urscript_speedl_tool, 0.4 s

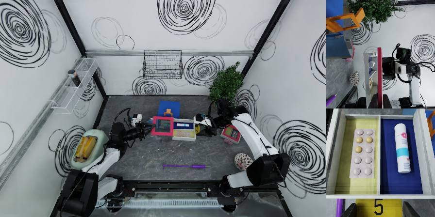R 201 661 386, -68 73 5, 7 0 100, 56. L -51 639 399, 93 1 36, 2 -100 -3, 5. Camera 888, 0 77 64, 100 -1 0

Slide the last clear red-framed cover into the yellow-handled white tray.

speedl(in_tool([0.000, 0.000, 0.000, 0.00, 0.00, 0.00]), a=5) # right
rq_move(144) # right
speedl(in_tool([0.001, 0.002, -0.001, 0.00, 0.00, 0.01]), a=5) # left
rq_move(255) # left
